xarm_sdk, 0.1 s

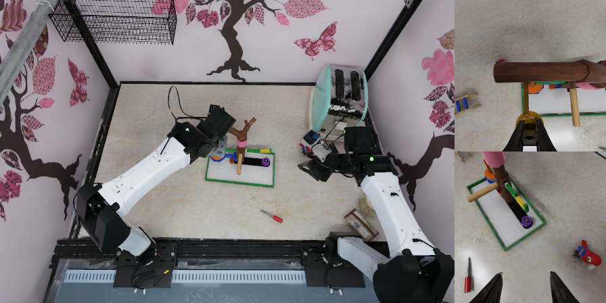R 258 -213 180, 43 52 -74, 76 -65 -1, 51. L 305 89 210, 54 -6 -84, -16 -99 -3, 13. Camera -120 42 918, 49 0 -87, 0 -100 0
right.set_servo_cartesian([258.3, -213.0, 179.5, -179.6, -42.1, 49.5])
right.set_gripper_position(465)
left.set_servo_cartesian([305.4, 88.6, 210.3, -177.7, -32.6, -10.3])
left.set_gripper_position(116)

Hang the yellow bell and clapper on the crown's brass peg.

right.set_servo_cartesian([258.4, -213.0, 179.3, -179.6, -42.1, 49.6])
right.set_gripper_position(471)
left.set_servo_cartesian([322.0, 85.1, 222.5, -178.8, -36.6, -7.5])
left.set_gripper_position(0)
